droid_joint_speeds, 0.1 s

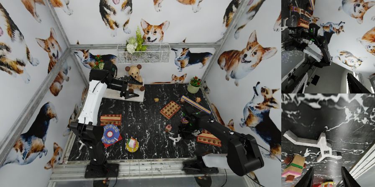R joints 15 75 44 -59 -16 100, 176 -209 68, -7 27 -96, -99 -9 5, 48. L joints -12 106 129 -90 75 -45, 300 70 419, -10 -96 -26, 33 -28 90, 67. Camera -130 71 884, 65 -2 -76, -3 -100 0

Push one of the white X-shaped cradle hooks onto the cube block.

[0.04, 0.04, -0.09, 0.19, 0.01, 0.08, 0.48, 0.00, 0.00, 0.00, 0.00, 0.00, 0.00, 0.26]
